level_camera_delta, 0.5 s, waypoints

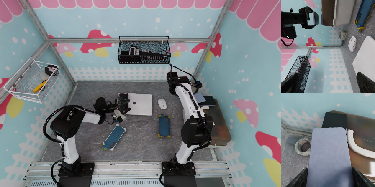R 320 633 470, 73 66 17, 24 -2 -97, 75. L -77 723 475, 98 1 21, 0 100 -1, 100. Camera 896, 0 78 63, 100 -1 0

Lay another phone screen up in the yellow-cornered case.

R364492495543431523489 L500500500500500500501
